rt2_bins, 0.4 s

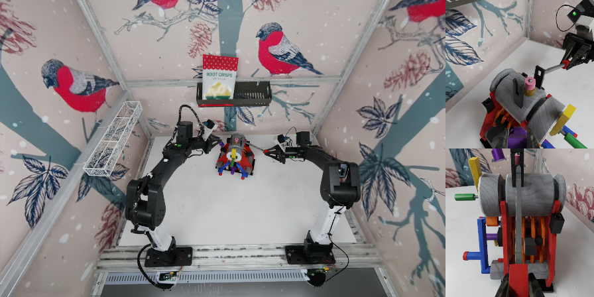R 440 -172 180, 23 93 -27, 97 -25 -2, 14. L 450 82 280, 46 -81 -35, -87 -50 1, 14. Camera -124 54 897, 64 1 -77, -1 -100 -2

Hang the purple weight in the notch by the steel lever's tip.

0 129 130 129 128 128 128 254 128 129 127 128 128 128 255
